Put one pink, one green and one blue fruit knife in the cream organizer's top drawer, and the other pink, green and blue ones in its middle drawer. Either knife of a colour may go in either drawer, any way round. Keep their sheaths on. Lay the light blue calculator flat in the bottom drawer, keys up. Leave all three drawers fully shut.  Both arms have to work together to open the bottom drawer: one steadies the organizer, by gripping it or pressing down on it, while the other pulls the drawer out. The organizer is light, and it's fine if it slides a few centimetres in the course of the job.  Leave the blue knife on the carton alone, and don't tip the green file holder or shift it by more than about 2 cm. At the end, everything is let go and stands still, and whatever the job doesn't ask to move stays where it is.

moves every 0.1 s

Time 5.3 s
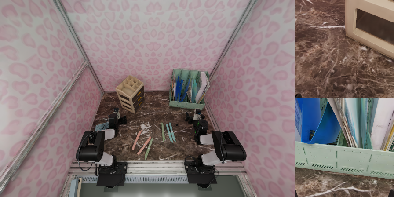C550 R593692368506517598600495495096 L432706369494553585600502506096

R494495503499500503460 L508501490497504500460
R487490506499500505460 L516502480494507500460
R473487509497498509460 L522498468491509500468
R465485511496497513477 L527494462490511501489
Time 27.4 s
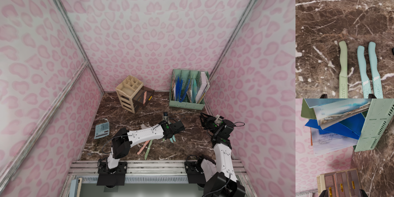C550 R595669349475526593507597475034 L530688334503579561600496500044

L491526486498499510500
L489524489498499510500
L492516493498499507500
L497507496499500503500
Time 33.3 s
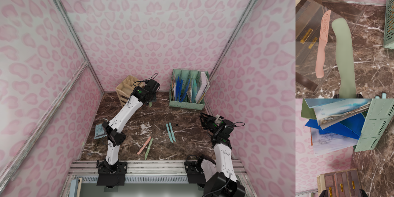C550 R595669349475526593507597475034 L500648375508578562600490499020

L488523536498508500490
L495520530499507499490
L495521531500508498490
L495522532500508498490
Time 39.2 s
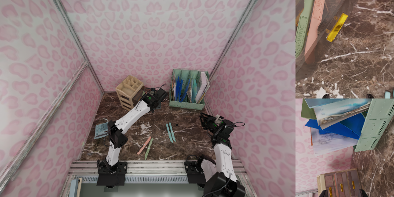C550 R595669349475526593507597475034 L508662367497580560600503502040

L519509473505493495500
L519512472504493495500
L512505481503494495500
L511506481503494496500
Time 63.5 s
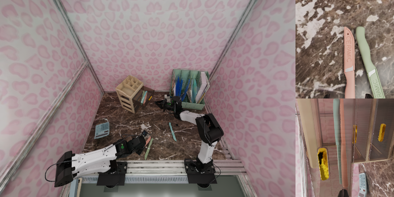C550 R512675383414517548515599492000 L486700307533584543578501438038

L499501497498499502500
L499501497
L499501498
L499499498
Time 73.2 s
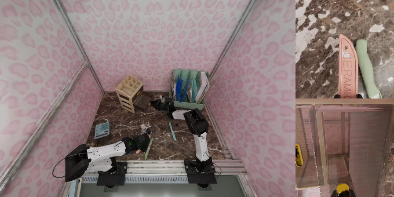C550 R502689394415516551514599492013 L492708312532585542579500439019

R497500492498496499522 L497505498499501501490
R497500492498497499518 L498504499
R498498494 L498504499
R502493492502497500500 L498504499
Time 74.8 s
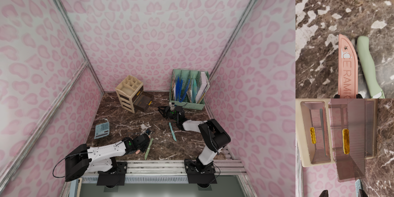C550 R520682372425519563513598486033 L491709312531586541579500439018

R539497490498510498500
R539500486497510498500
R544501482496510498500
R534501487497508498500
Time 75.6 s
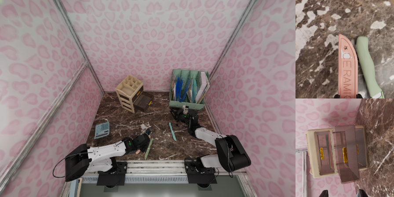C550 R545677366439521577512598482033 L491709312532586541579500439018

R538500477498506498500
R538504477496506498500
R539505477496507498500
R539505478496507498500
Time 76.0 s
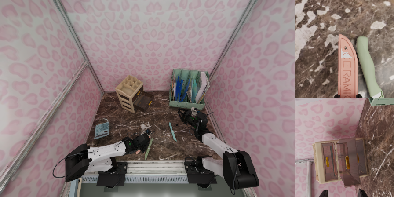C550 R557674362447521582510598482033 L491709312532586541579500439018

R538506477495507498500
R538507478495506498500
R537508478494506498500
R536509478494506498500
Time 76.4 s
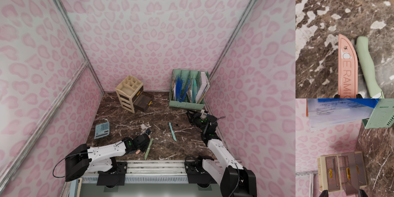C550 R574670357460521589509598481033 L491709312532586541579500439018

R533505479495505499500
R531500481496504499500
R526496484498503499500
R520492487499502498500
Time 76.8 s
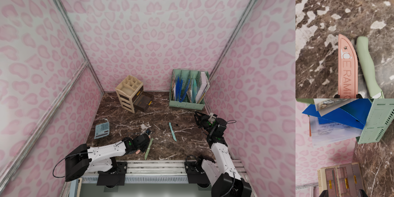C550 R587669352470524592507597477033 L491709312532586541579500439018

R510491491
R508493492500499498500
R508496492500499499500
R509496492500500499500
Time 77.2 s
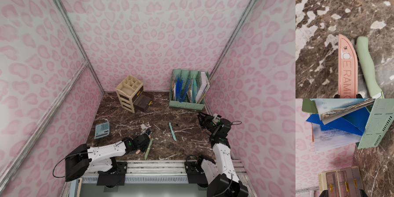C550 R592668351473525593507597476033 L491709312532586541579500439018

R507495493
R505494494501499499500
R502495495
R499496496
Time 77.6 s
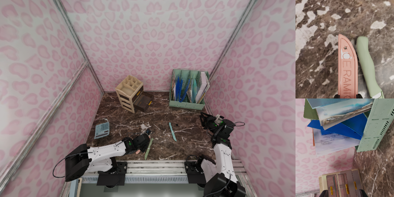C550 R594668349475525594506597476033 L491709312532586541579500439018

R498496497501497498500
R499498498501498499500
R500501499500499499500
R500504500500500500500
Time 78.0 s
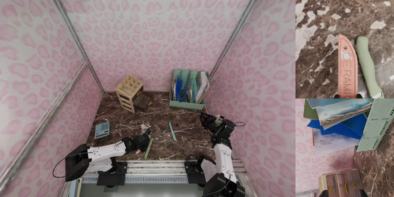C550 R595668349475525593506597476033 L491709312532586541579500439018

R500504500
R500504500
R499503499
R499503499
R499503499
R499503499
R499503499
R499503499
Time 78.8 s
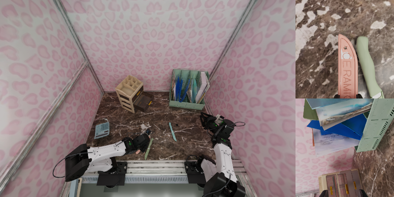C550 R595668349475525594506597476033 L491709312532586541579500439018

R499503499
R499503499
R499502499
hold
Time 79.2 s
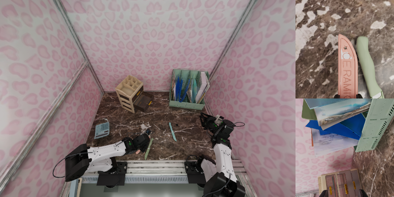C550 R595669349475525593506597475033 L491709312532586541579500439018

hold
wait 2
L500495504499500501490
L499491509498500501490
L498476524498498501490
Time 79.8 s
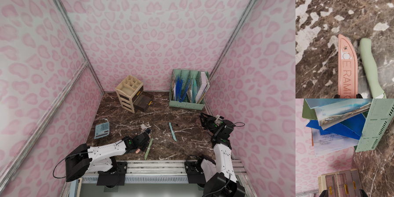C550 R595668349475525594506597476033 L491708314531586541580500440018

L498464536499497501490
L496455544500496501490
L494455544500496502490
L492458542498497504490
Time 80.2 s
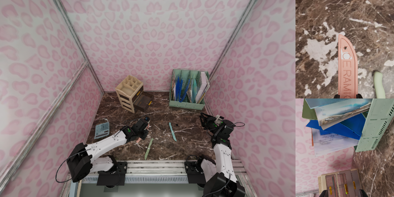C550 R595669349475525594506597476033 L491694329529584545584499446018

L491459541497497504490
L491459541497496504490
L491459540497496504490
L490467536498496505490
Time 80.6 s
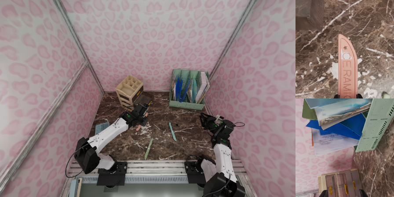C550 R595668349475525594506597476033 L489677348524584549589501454018

L489476532498495505490
L488483528498494506490
L491490517498496505490
L493492523499494504490
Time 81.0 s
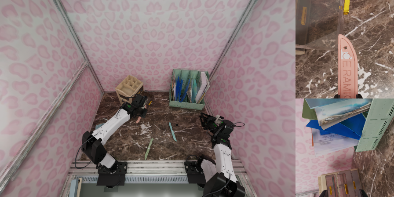C550 R595668349475525594506597476033 L487671359519585550591503459018

L493494529499492503490
L494494537500489503490
L495498541500488502490
L496502539500488502490
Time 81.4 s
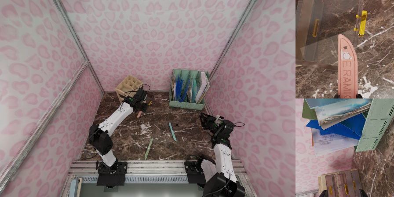C550 R595668349475525594506597476033 L487670371514585551594505466018

L497504541500487502490
L496503528500490502490
L496504528500490502490
L496504531500489502490
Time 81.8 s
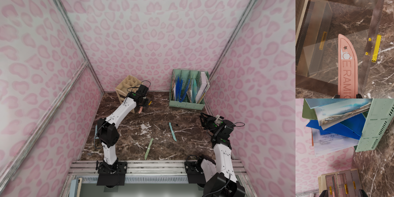C550 R595668349475525594506597476033 L487671382509585553596506474018

L498504541501487501490
L496506530500489501490
L494509524499490502490
L494506521499490502490
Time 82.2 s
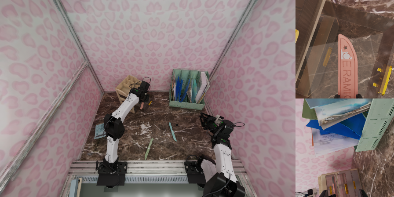C550 R595668349475525593506597476033 L488673393504584554598506482018

L497502526500490501490
L496505523500491502490
L494508512498492502490
L493508507497493503490
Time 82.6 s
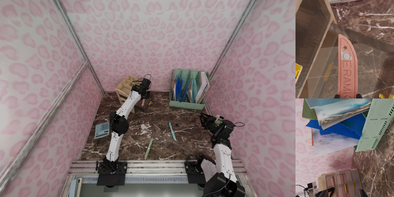C550 R595668349475525593506597476033 L489674401501583556599506488018

L494506506498494502490
L495504508499494502490
L494507507498494502490
L494507504498495502490
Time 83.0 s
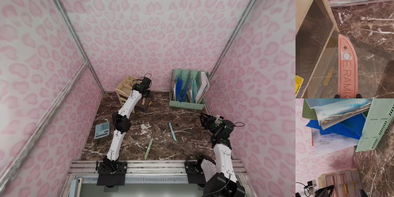C550 R595668349475525593506597476033 L489673404500582557599506491018

L496506500498497502490
L499504496498498501490
L502501497499500500490
L503501497
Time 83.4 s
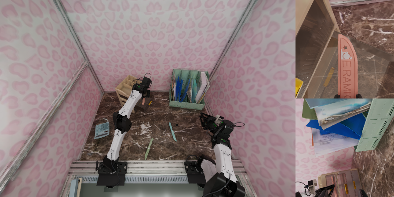C550 R595668349475525593506597476033 L489674405500583556599506492018

L503501497
L503501497
L503501497
L503501497
L503501497
L503501497
L503501497
L503501497
L503501497
L503501497
L502501498
L501501498
L502501498
L502498499503496500490
L503496500507493500490
L501498501511489499490
L502490502517486498490
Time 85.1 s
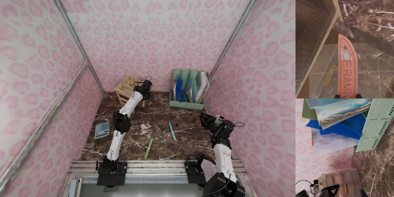C550 R595668349475525593506597476033 L488682403494584554599509497018

L504485505519488497490
L505486509519490496490
L504500511511494495490
L502514509504496495490
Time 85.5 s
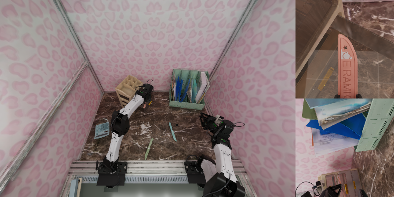C550 R595668349475525593506597476033 L489685403491579561600509504018

L502518508500497495490
L503516502495498497490
L500517499489499499490
L498514498490499500514
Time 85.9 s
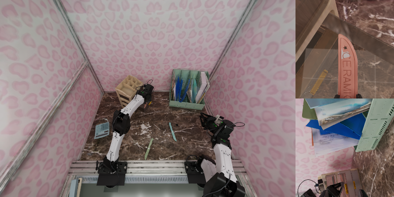C550 R595668349475525593506597476033 L491688405493580559600506504019

L497508496493498500512
L496504493496499501511
L498499495499499502500
L499490499503499502500
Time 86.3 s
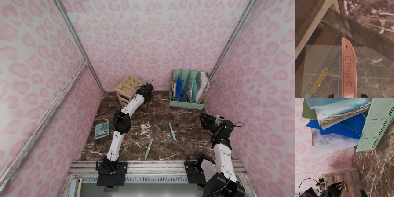C550 R595668349475525593506597476033 L490689405493582557600506504030

L499483500506499502500
L498469499509499502500
L498456497512499501500
L501445482513498500517
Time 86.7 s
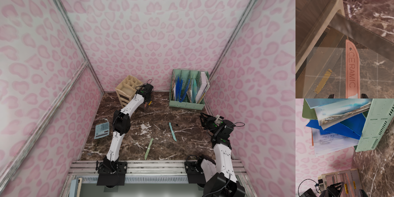C550 R595668349475525593506597476033 L489686405491580559600508505033

L505439468513498498517
L508450457509499498509
L509462455507499498500
L506475456504499499500
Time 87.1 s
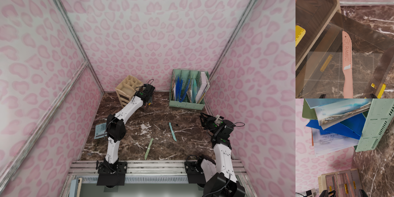C550 R595668349475525593506597476033 L492673392493576565600506503046

L505490457501500498500
L506496456500502497500
L507498456499504496500
L508495466500503495500
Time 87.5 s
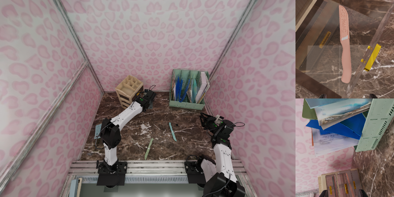C550 R595668349475525593506597476033 L493674378496578562600507499046

L509495466501504495500
L507499463500505495500
L506504456499506496500
L506499467500504496500
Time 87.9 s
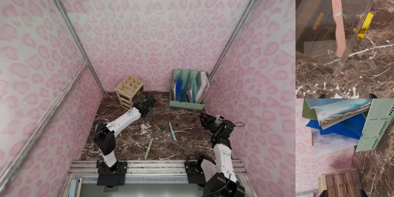C550 R595668349475525593506597476033 L494677366500580561600505493046

L507499468501504496500
L506501466500504496500
L504506456499505497500
L504501466499504496500
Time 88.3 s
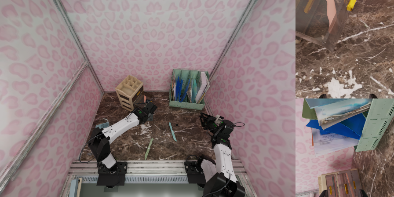C550 R595668349475525593506597476033 L495679357504580559599504488046

L504501467500504496500
L504503466499504496500
L503508457498505497500
L504504465499504497500
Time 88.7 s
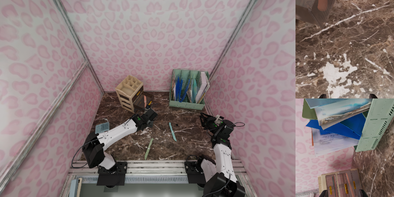C550 R595668349475525593506597476033 L496682344509582557598503480046

L499504467499502499500
L494506465499501502500
L489511458499502505500
L487509465499501505500
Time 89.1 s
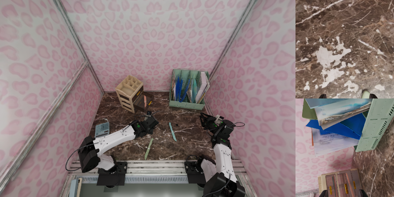C550 R595668349475525593506597476033 L497684333512583555597503475046

L488508466500501504500
L491508465500501502500
L493510458499503502500
L494511455499504501500
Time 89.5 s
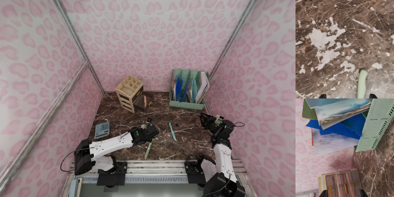C550 R595668349475525593506597476033 L497687321514584552595503468046

L493510459499502501500
L492509464499501501500
L492507472500500501500
L491506478500499501500
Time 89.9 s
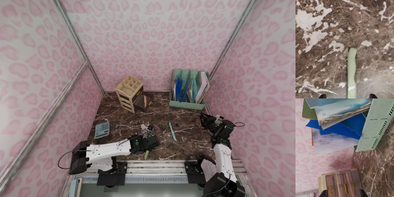C550 R595668349475525593506597476033 L498690309518585549593502463046

L491505483
L491504486501499502500
L491504488
L490503490
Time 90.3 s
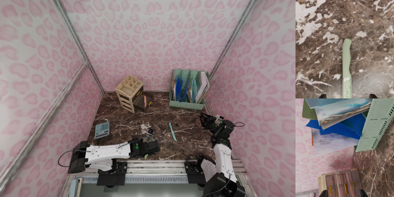C550 R595668349475525593506597476033 L498691304520585548592501461046

L490502494502498502500
L490501498502498502500
L492500500501498501500
L496499500
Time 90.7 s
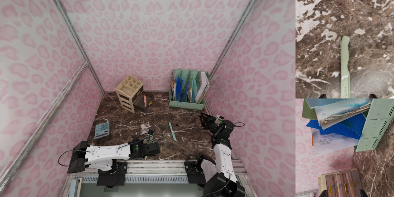C550 R595668349475525593506597476033 L498692303520586548592500461046

L499498500501499500500
L499498500
hold
L498499500
L498499500
L498499500
L498499500
L498499500
L498499500
L498499500
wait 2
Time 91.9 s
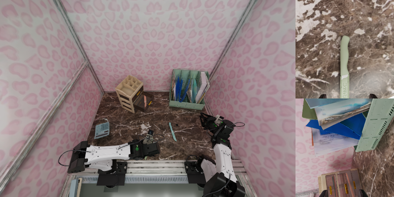C550 R595668349475525593506597476033 L498692303520585548592500462046

hold
hold
hold
hold
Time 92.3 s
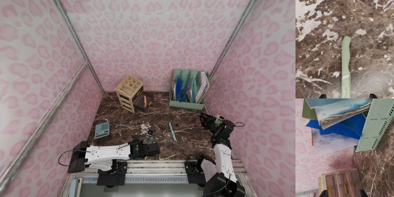C550 R595668349475525593506597476033 L498692303519585549593500462046

hold
L502509500498501500500
L502519501497502501500
L502534503497502501500
L501547503497502501500
L501553505497502501500
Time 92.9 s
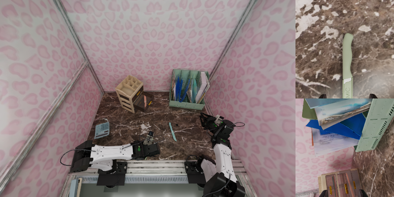C550 R595668349475525593506597476033 L497701303517586548592503462046

L504551506497502499500
L507535505498502496500
L508531505498502495500
L508531505499502495500
